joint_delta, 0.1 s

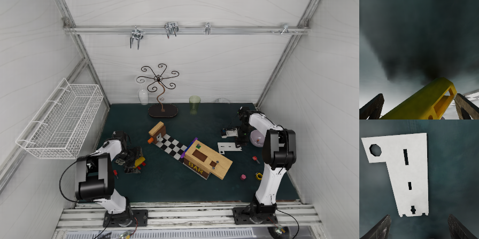R joints 0 116 89 -60 -2 -86, 393 -304 55, 4 3 -100, 100 -9 3, 78. L joints 8 92 50 -48 22 -79, 262 274 36, 6 -37 -93, 100 -4 8, 94. Camera -135 66 887, 64 -2 -76, -2 -100 1

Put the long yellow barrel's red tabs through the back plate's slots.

R504502508469510469501 L498521488491491497497
